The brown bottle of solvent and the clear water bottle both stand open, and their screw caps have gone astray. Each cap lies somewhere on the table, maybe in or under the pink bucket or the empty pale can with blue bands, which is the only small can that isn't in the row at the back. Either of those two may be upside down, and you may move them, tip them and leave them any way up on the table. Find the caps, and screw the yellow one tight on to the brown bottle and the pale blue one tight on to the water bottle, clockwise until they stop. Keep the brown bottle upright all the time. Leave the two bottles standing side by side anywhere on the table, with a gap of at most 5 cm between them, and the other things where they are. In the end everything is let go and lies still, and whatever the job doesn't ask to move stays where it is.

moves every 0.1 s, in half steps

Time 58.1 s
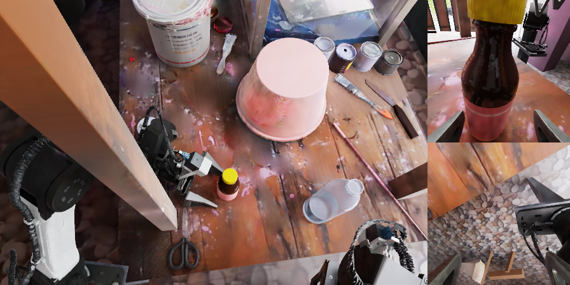C567 R555647241482598506592519465093 L506672292592515463465486407077

R507504494 L503488510507500496500
R506504492 L505488509507500496500
R504502493 L505488509507500496500
R504502493 L505488509507500496500
R505502495 L505488509507500496500
R505502495 L505488509507500496500
R505502495 L505488509507500496500
R504502493 L505488509507500496500
R498494499 L496492501500502500500
R489488505496502501500 L488496495493502504500
R483472513491510505500 L478492494491504505500
R474454519491518511500 L469488494493504504500
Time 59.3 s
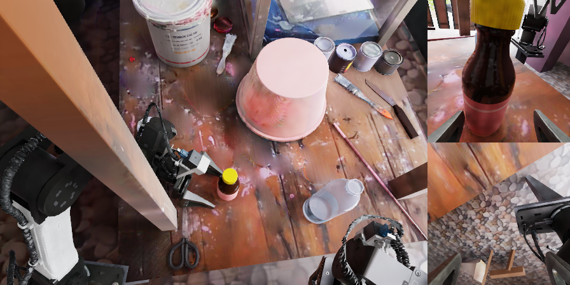C567 R554647242484599503590516460093 L504671292591516462465482408077

R482442524489532520500 L463482502495502505500
R493442519488544526500 L459480503498500509500
R510446514488558530500 L449488512504496530506
R519450507489566534500 L443500518507494550506
R519448509494572539500 L428502532515492579505
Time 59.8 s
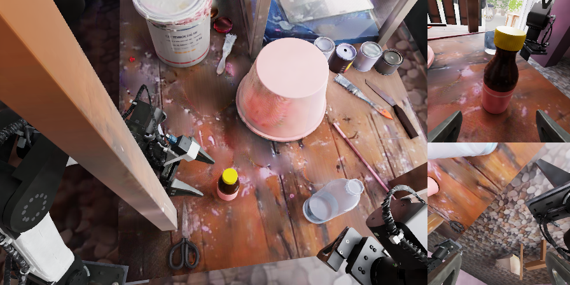C567 R555639249472596505567524429093 L497664299591528468472483406083

R518446512499572542500 L415506538519490599500
R512440522508570544500 L399498548518492613500
R510438530512570542500 L385494556514492621500
R513428548522566542500 L368492565510492622500
R516418566529562540500 L354492565511492623500
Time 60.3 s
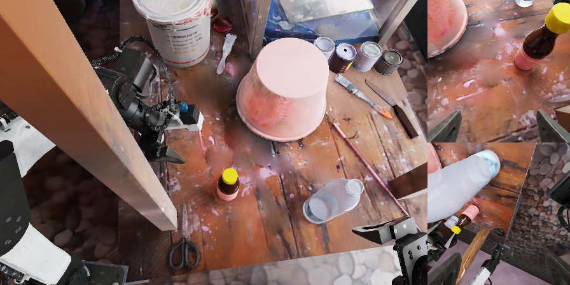C567 R562631256460587529516537409093 L484654317561578487489492401084

R520416567530554535500 L353506554509496618500
R520416565530546533500 L357524545510502613500
R520428552520540534500 L377544529506508598500
R519440540510536537500 L402546520505514586500
R521452538509530539500 L431540513503514564500
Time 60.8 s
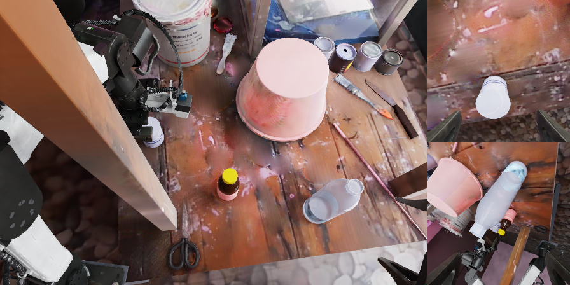C567 R569622265461578549476543413093 L467653327517598497494498400084

R517460533510524539500 L456534508500514546500
R508480531510514539500 L475526501498512530500
R502498531510504537500 L484522500496510522500
R497530536510494537500 L493520506498508515500
R499554544510490537500 L500520515501508510500
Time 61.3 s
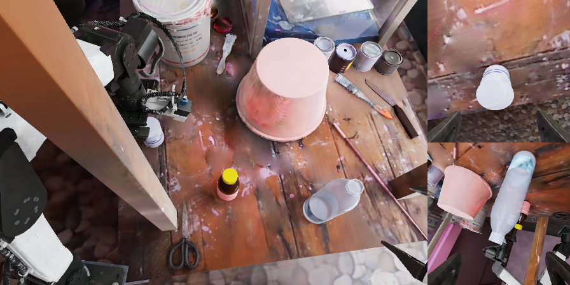C567 R573625271450568553453530417093 L463655328505600499492500400084

R498568544510488537500 L499522513501508510500
R498570546512488536500 L501522512501508510500
R497572542510490539500 L501522512501508510500
R494572539509492541500 L499522513501508510500
R494566533509496539500 L499522513501508510500
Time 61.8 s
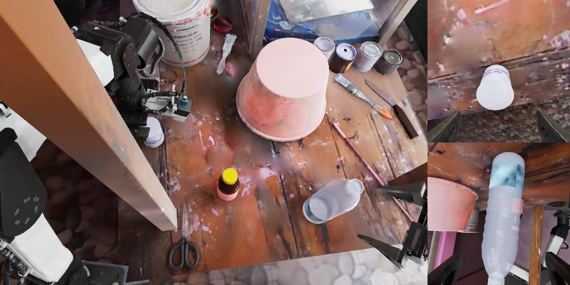C567 R572644276429555543452508412093 L463655328505600499492500400084

R493560529508498535500 L499520513501508510500
R494538522509500526500 L501522512501508510500
R495524518508502521500 L499522513501506510500
R495504514509502512500 L499522513501506510500
R496494509508502508500 L499520513501506510500
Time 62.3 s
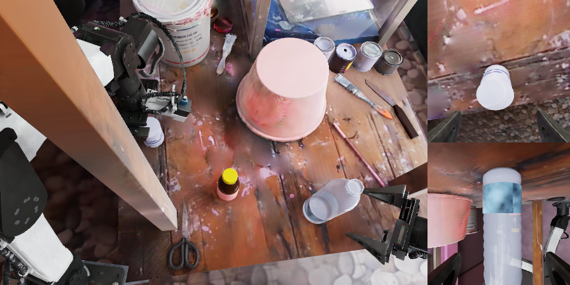C567 R571653277421546541453498412093 L463655328505600499491500400084

R493488504505502509500 L501522512501506510500
R489488497499502511500 L499522513501506510500
R489488497499502511500 L499520513501506510500
R489488497499502511500 L499522513501506510500
R489488497499502511500 L499520513501506510500
R491488496499502511500 L499522513501506510500
R489488497499502511500 L499522513501506510500
R491488496499502511500 L501522512501506510500
R491488496499502511500 L499522513501506510500
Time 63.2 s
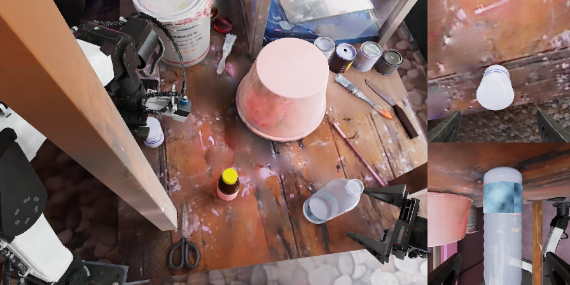C567 R571653277421546541453499412093 L463655328505600499491500400084

R491488496499502511500 L499522513501506510500
R491488498496502509500 L499522513501506510500
R491488496496502509500 L499520513501506510500
R491490498496502509500 L501522512501506510500
R493488498496504509500 L499518511501506510500
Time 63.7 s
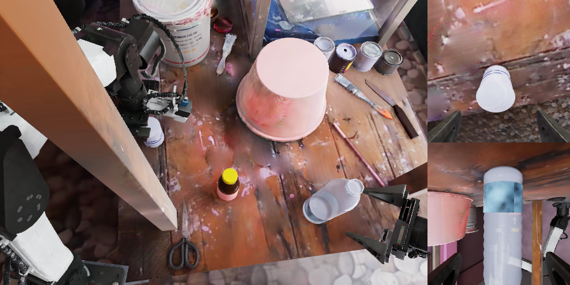C567 R571653277421546541453499412093 L463656328504600499491499400084

R493488498496504509500 L499512511502506508500
R491490498496502509500 L498510509502506508500
R491490498496502509500 L498510509502506508500
R491490498496502509500 L498510509502506508500
R493488498496504509500 L498510509502506508500
R493490498496504509500 L498510509502506508500
R493490498496504509500 L500510508502504506500
R491490498496502509500 L500508506
